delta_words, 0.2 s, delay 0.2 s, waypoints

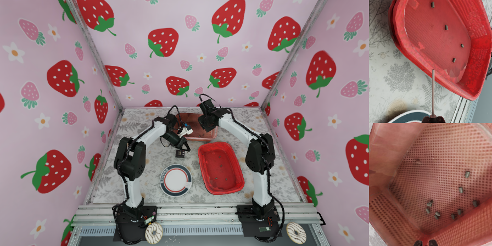R 110 733 583, -20 86 46, 51 49 -70, 6. L 19 744 415, 72 64 -26, 44 -71 -54, 4. Camera 878, 0 77 63, 100 0 0

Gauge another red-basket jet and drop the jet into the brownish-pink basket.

R right 12 down 6 away 6 tipnear 2 cw 2 tipright 1 open 17 L left 5 down 1 near 8 tipnear 2 tipleft 1 close 4
